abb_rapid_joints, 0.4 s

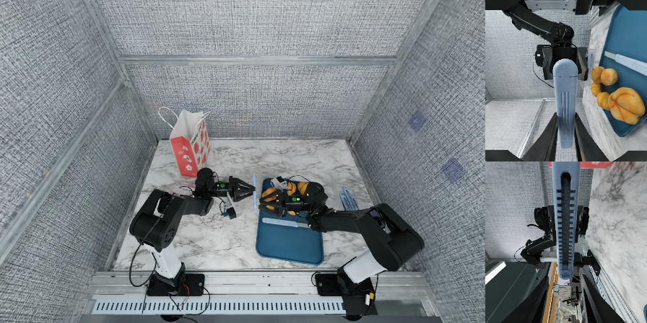R joints 29 90 29 62 -62 92, 232 -9 189, -1 100 -1, -3 -1 -100, 46. L joints -21 101 40 60 71 91, 288 26 188, -3 -100 0, -1 0 -100, 23. Camera -133 60 876, 63 0 -77, 0 -100 0
T_ROB_R: MoveAbsJ [28.9,90.4,28.7,61.7,-61.9,91.8], vmax, fine, tool0;
T_ROB_R: g_MoveTo 45.8;
T_ROB_L: MoveAbsJ [-20.5,100.9,39.7,60.1,70.8,90.6], vmax, fine, tool0;
T_ROB_L: g_MoveTo 23.5;

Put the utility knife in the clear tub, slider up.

T_ROB_R: MoveAbsJ [33.7,92.6,31.5,60.7,-56.2,90.3], vmax, fine, tool0;
T_ROB_R: g_MoveTo 45.6;
T_ROB_L: MoveAbsJ [-20.5,100.8,39.7,60.1,70.8,90.6], vmax, fine, tool0;
T_ROB_L: g_MoveTo 0.0;
